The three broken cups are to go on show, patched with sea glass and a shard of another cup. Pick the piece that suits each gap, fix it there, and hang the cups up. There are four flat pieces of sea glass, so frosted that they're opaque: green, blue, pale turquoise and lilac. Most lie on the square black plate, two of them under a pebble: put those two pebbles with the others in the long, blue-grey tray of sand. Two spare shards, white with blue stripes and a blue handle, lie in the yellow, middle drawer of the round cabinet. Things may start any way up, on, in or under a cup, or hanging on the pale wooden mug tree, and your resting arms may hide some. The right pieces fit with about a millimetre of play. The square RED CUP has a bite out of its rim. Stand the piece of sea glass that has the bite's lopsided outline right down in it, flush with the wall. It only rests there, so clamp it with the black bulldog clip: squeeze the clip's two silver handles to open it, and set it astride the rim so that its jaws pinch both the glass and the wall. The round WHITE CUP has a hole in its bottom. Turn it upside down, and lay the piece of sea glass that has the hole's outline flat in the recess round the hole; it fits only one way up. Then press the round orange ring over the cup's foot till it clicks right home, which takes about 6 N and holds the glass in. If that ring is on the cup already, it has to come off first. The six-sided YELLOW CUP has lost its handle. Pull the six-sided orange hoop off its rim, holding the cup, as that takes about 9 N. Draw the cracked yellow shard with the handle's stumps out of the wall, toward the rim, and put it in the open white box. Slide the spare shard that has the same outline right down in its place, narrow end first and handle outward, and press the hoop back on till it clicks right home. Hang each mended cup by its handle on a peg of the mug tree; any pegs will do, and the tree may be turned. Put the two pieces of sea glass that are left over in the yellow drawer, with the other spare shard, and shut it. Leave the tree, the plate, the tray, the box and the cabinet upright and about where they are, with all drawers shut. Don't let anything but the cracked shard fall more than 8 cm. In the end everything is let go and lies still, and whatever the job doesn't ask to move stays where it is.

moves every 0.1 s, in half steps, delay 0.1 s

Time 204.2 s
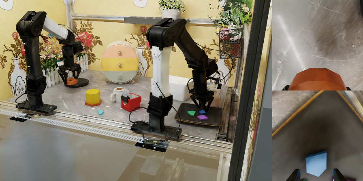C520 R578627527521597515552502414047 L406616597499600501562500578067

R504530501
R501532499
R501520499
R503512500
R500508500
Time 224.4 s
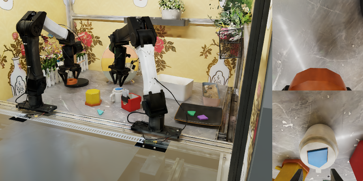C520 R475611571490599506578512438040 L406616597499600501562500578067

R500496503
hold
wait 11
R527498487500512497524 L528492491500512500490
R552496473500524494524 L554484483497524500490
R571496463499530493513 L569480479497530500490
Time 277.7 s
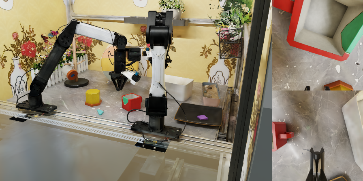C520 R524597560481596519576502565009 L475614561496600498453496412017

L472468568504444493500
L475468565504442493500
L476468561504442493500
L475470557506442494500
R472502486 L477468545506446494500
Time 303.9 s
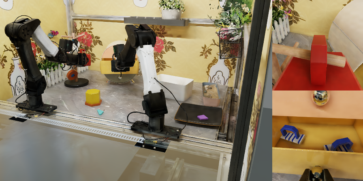C520 R474600618487534593599499514021 L418593630531528591595486471071

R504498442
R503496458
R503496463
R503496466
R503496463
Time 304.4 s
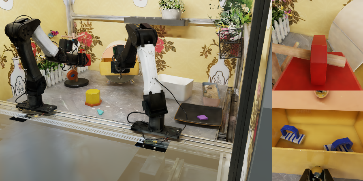C520 R474600612487534593599499514021 L418593630531528591595486471071

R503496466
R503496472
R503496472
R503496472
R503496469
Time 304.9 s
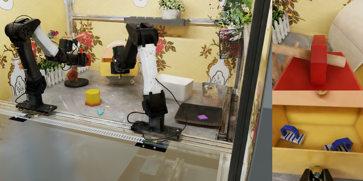C520 R474600609487535593599499514021 L418593630531528591595486471071

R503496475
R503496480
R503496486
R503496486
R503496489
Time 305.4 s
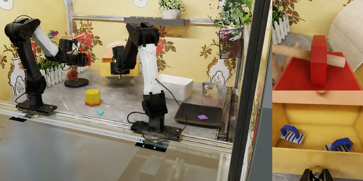C520 R474600607488535593599499513021 L418593630531528591595486471071

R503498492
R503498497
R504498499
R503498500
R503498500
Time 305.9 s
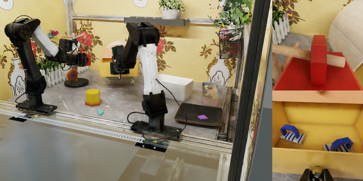C520 R474600606488536592599500513021 L418593630531528591595486471071

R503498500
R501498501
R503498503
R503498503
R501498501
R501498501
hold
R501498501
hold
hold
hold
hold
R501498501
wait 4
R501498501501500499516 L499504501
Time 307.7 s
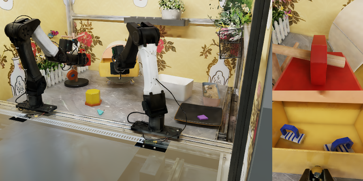C520 R474600605488537592599500513021 L418593630531528591595486471071

R501498501501500499516 L497508503
R499496501501500499512 L497512503
R493494501 L497516503
R496490487 L500514503
R497484472 L501510504
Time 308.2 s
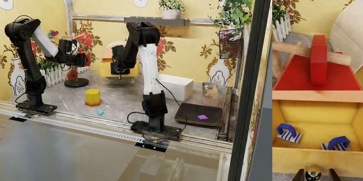C520 R475600605490537592599499511036 L417594630531528591595486472071

R506486460499496501500 L503506503501502501514
R511498458494496500500 L504504504501502501512
R531514449489496497522 L503506503500502503508
R545526438482494496522 L503518500
R554532429479492496512 L501522499493500504500
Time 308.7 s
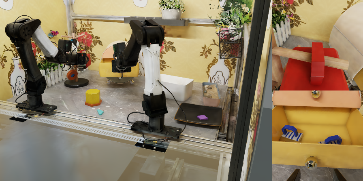C520 R481596595490539592599499512057 L418592631531525592595487471083

R541526450483494497500 L501520499493500504500
R538530450480492497500 L496510479494500503500
R541540448476490496500 L490500462496502504500
R557546435473490493500 L484494445
R540538449479490496500 L486496455
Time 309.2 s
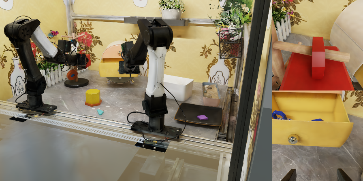C520 R491597587491545589599499511058 L416591627531525592595487471083

R535538448477486494500 L496502451494510511500
R540544443475486494500 L506510443493518518500
R554546432472486494500 L508508429492524523500
R535540445476488496500 L510510442492520520500
R531542443476486496500 L513518450490522521500
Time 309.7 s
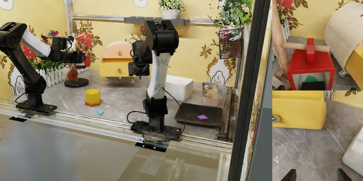C520 R503598578492553584599498511058 L416585618537523590593493464083

R535548439473484496500 L517530455489524525500
R552550428470486496500 L523522452489528528500
R535542442475486497500 L520512460493524521500
R527542442475484497500 L521504462496524521500
R531548435472482497500 L521496462499526521500
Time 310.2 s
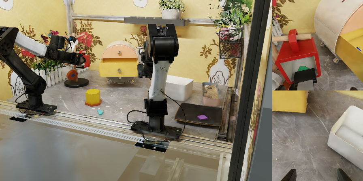C520 R513600569491561579599497513058 L418588612544533584588504452083

R547550428469484497500 L525488458499530524500
R528542441475484500500 L520486466500524517500
R521544439473482501500 L521490465499524518465
R525544435473480501500 L521496459497526520465
R542540426473482501500 L524492456497528523482
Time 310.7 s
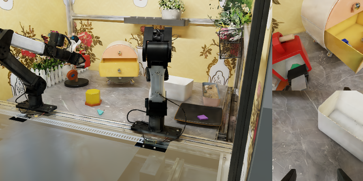C520 R525603559493570571599496514058 L421586606552538577579514440048

R524532442477482503500 L518490465499522518500
R517530443476480504500 L517492463499524518500
R520526443477478506500 L518498459497526520500
R540520438477482503500 L521494453499530521500
R521516453483482506500 L517492460500524517500
